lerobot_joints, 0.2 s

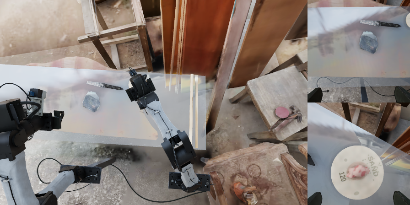R joints 33 125 95 -27 2 1, 464 10 53, 48 27 -84, 51 -86 2, 91. L joints 13 76 97 -84 7 12, 270 321 298, 47 -1 -88, -1 -100 1, 92. Camera 188 -87 1048, 19 1 -98, 6 -100 0
{"right_j1.pos": 32.8, "right_j2.pos": 125.3, "right_j3.pos": 95.2, "right_j4.pos": -26.9, "right_j5.pos": 1.8, "right_j6.pos": 1.1, "right_grip.pos": 99, "left_j1.pos": 13.2, "left_j2.pos": 75.9, "left_j3.pos": 97.0, "left_j4.pos": -84.0, "left_j5.pos": 7.0, "left_j6.pos": 11.6, "left_grip.pos": 100}

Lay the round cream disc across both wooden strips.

{"right_j1.pos": 32.3, "right_j2.pos": 125.5, "right_j3.pos": 94.6, "right_j4.pos": -25.1, "right_j5.pos": 0.3, "right_j6.pos": 0.2, "right_grip.pos": 100, "left_j1.pos": 13.2, "left_j2.pos": 75.9, "left_j3.pos": 97.0, "left_j4.pos": -84.0, "left_j5.pos": 7.0, "left_j6.pos": 11.6, "left_grip.pos": 100}
